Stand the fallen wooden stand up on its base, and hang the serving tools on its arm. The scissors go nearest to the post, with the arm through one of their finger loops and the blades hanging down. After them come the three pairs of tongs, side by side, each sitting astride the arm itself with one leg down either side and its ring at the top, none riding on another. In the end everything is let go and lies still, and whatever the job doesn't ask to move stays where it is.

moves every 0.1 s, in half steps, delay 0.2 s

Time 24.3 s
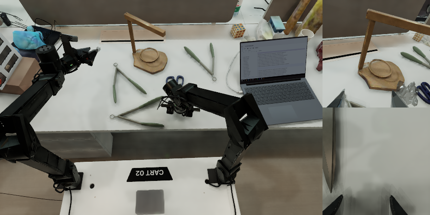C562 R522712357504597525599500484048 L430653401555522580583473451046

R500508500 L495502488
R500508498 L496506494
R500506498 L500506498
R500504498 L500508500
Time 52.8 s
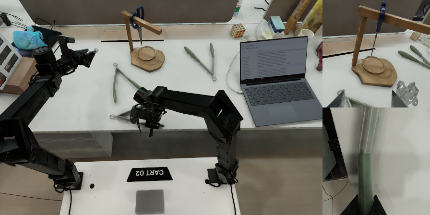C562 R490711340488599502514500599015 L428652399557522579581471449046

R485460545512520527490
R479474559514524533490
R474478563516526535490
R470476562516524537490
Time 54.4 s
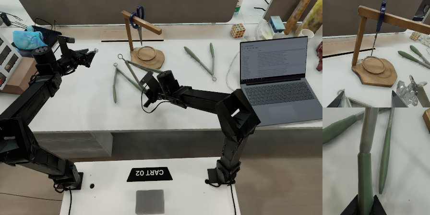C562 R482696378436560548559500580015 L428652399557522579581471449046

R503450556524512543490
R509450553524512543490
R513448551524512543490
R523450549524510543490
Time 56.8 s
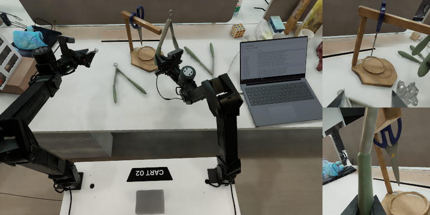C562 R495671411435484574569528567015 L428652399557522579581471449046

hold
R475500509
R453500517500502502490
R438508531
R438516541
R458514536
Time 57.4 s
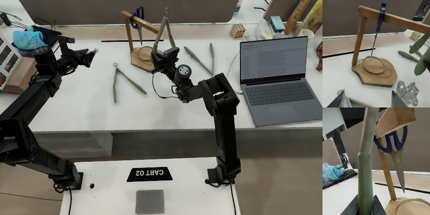C562 R491669413435482574569528567015 L428652399557522579581471449046

R458514536
R449510545
R454512539
R454514535
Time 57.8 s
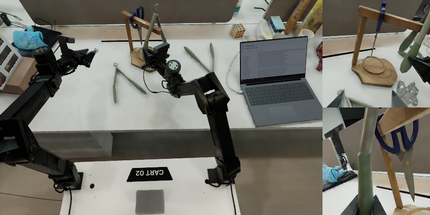C562 R479670421436482574569528567015 L428652399557522579581471449046

R456512538
R458512536
R473514520
R481516517
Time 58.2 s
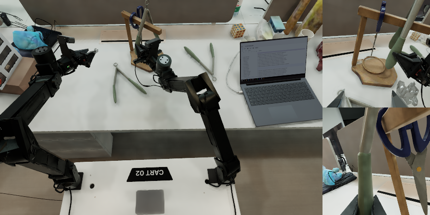C562 R471670427436482574569528567015 L428652399557522579581471449046

R481516519
R479518517
R481518513
R490512507
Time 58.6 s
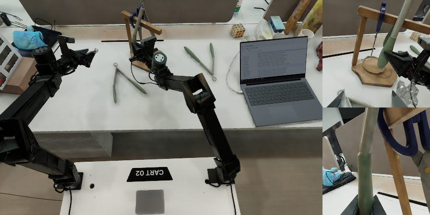C562 R466672432436482575569529566015 L428652399557522579581471449046

R496514506
R496516506
R496520506
R496518504
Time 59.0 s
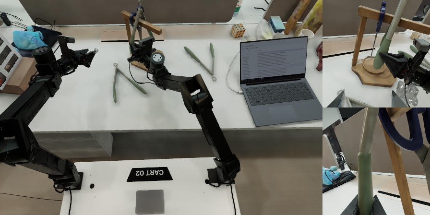C562 R464674433435483575569529566015 L428652399557522579581471449046

R496514504
R496506502
hold
hold
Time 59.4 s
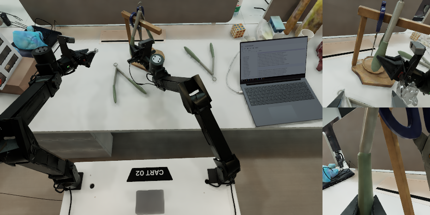C562 R463677433435484575569529566015 L428652399557522579581471449046

hold
hold
hold
hold
R500500500500500500532
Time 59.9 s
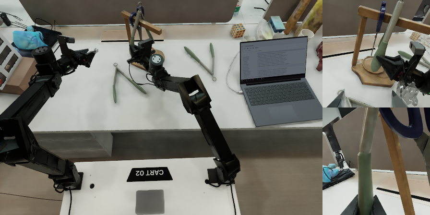C562 R463677433435484575569529566015 L428652399557522579581471449046

R500500500500500500532
R500502500500498500524
R500508500498498500506
R500508500
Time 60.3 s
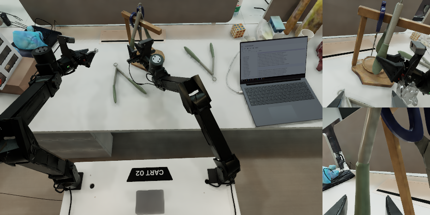C562 R463676433436483574569528566042 L428652399557522579581471449046

R500506500
R500506500
R517510483
R534516464
R543504452498502498500
R543482448498502496500
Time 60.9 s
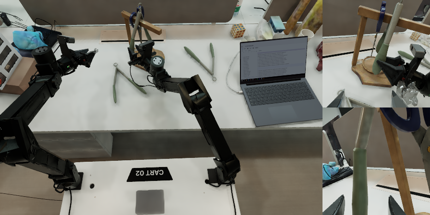C562 R465681431435486575569529566045 L428652399557522579581471449046

R526478465489502487500
R511484485481502479500
R500496494476502471500
R494510496472500466500
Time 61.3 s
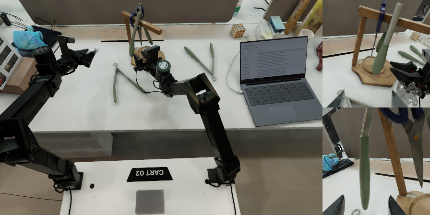C562 R471681424435492576571529564045 L428652399557522579581471449046

R492514492472500464500
R495512488474500464500
R499512482474498464500
R501514476474496464500
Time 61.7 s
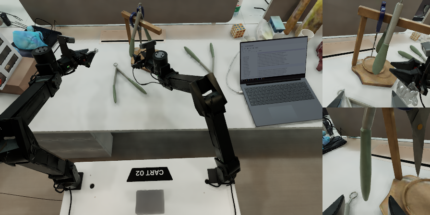C562 R470681423436520574577524559045 L428652399557522579581471449046

R504514470476496465500
R504514464476494465500
R506516458476492465500
R508516456476492465500
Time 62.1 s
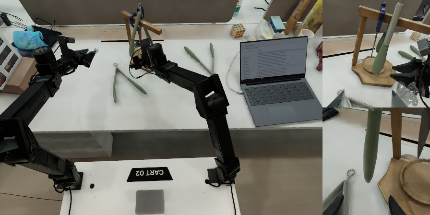C562 R470684419441545568580517558045 L428652399557522579581471449046

R509518450476490465500
R509520446476488467500
R509530442474488464500
R511536441472488464500
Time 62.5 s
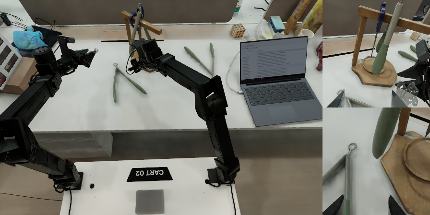C562 R471685411449565557579509561045 L428652399557522579581471449046

R512536437474488466500
R513530443476488473500
R511522453481490477500
R510518461485492481500
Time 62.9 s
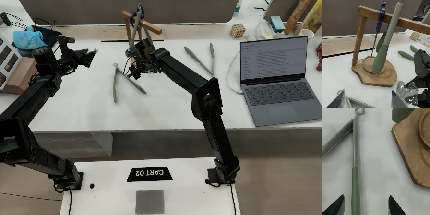C562 R472690401460581542575504566045 L428652399557522579581471449046

R508516466487492483500
R508512472489494487500
R509510476491496489500
R507508476493496490500
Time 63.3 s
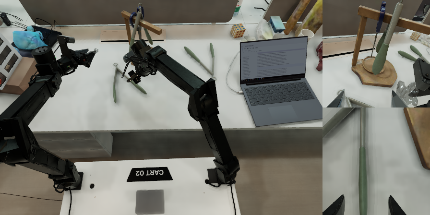C562 R473692395466588533572502569045 L428652399557522579581471449046

R505508476493496490500
R505510476493496490500
R507508482492496492500
R507506488496498494500
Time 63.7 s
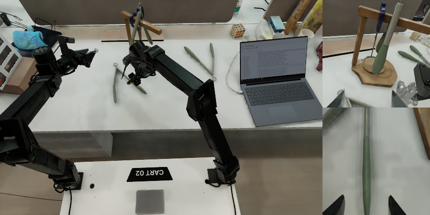C562 R473693393469591529571502570045 L428652399557522579581471449046

R504504492
R502504494
R502500494
R502502494
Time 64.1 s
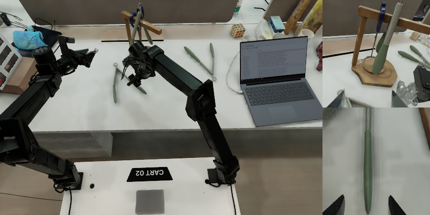C562 R474694391472592527571501571045 L428652399557522579581471449046

R502500496
R502500496
hold
hold
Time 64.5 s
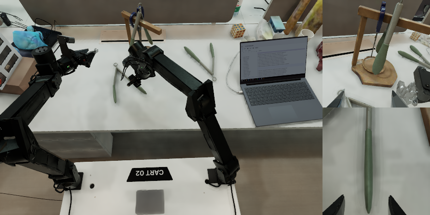C562 R474694390472592526571501571045 L428652399557522579581471449046

hold
R492524506496500498500
R483546511494500496500
R488544507494500496500
R492540506494500496500
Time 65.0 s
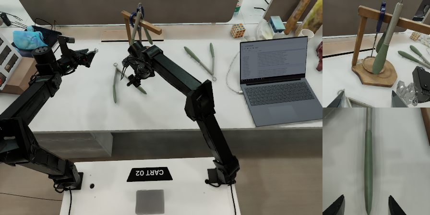C562 R473694391473593526570501571045 L428652399557522579581471449046

R489530511496500498500
R489536511
R494536506494502496500
R494526506
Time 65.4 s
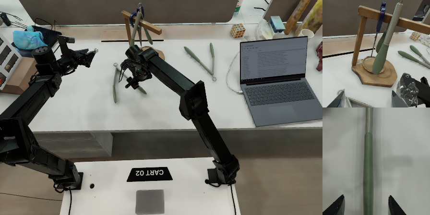C562 R471703393475594523570501571045 L428652399557522579581471449046

R496522504
R496520504498500498500
R496518506
R496520502496502498500
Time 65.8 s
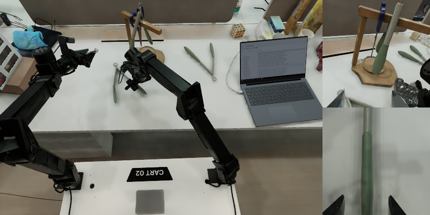C562 R470707394477595521570501571045 L428652399557522579581471449046

R496520502
R498516500
R500508500
R500504500
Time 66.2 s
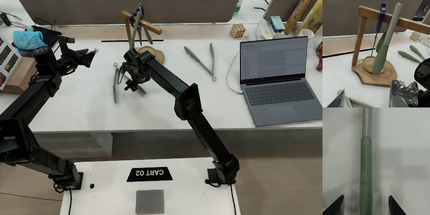C562 R469710394478595520570501571045 L428652399557522579581471449046

R500504500
hold
hold
hold
hold
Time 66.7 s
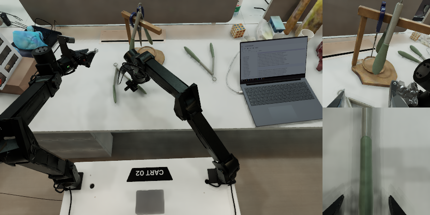C562 R469711394478595520570501571045 L428652399557522579581471449046

hold
hold
hold
hold
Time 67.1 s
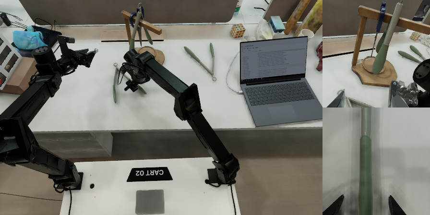C562 R469711394478595520571502571045 L428652399557522579581471449046

R500500500500500500460
R500500502500500500460
R500500502500500500470
R500500500500500500487
R502500500500500500486
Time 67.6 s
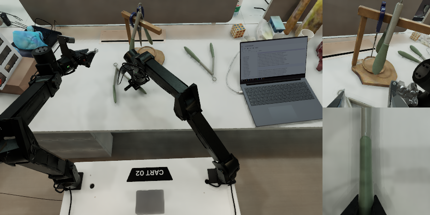C562 R469711395478595520571502571015 L428652399557522579581471449046

R502500500500500500486
R506476494
R511452489
R511414487504498506490
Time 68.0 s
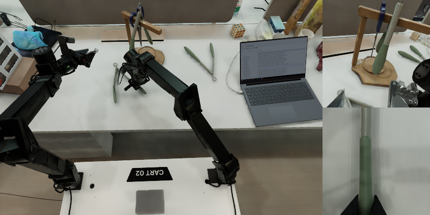C562 R469711395478595520571502571015 L428652399557522579581471449046

R502382492509498517490
R498366502517496525490
R498372504516496527490
R501374512520496529490
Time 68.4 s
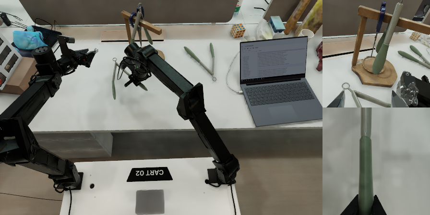C562 R471697392474594522570503571015 L428652399557522579581471449046

R505374516522496533490
R513372523526498536490
R518372529530498536490
R528376536532500536490
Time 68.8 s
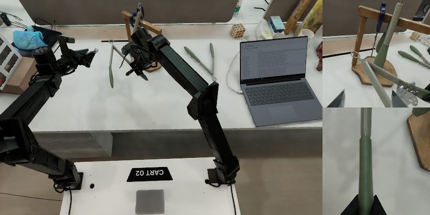C562 R473676394459586531569507572015 L428652399557522579581471449046

R534380540534500536490
R543388547536502534490
R549394551538502532490
R549410547536502528490
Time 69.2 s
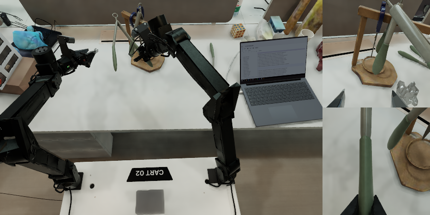C562 R480656401444569546570509571015 L428652399557522579581471449046

R546424545535502524490
R542434538533502522490
R544442541533502520490
R550446543533502520490
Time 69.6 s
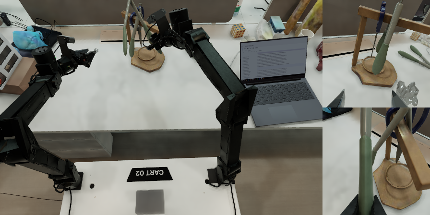C562 R491645410438551559571507570015 L428652399557522579581471449046

R552448543533502518490
R554458543535502516490
R556464543535502514490
R556466541535502514490
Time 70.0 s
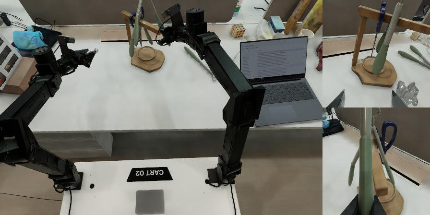C562 R502641418436536568574504568015 L428652399557522579581471449046

R554476539535502512490
R552488539533500512490
R552498539531500510490
R548512533531498510490
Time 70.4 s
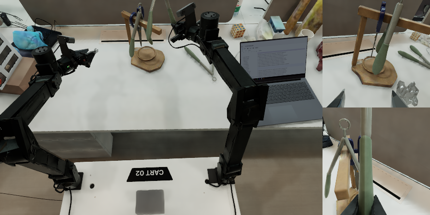C562 R514641426436519574576498565015 L428652399557522579581471449046

R544520529534496508490
R541522524532494508490
R531530516532492506490
R522538507532488506490
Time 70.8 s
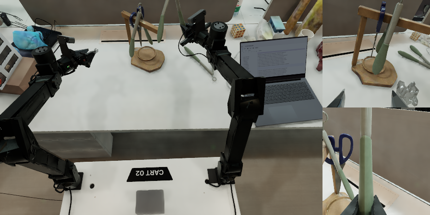C562 R524649433435505576576492565015 L428652399557522579581471449046

R514544501530486504490
R502546492528486504490
R491544483528484502490
R483546479526482501490
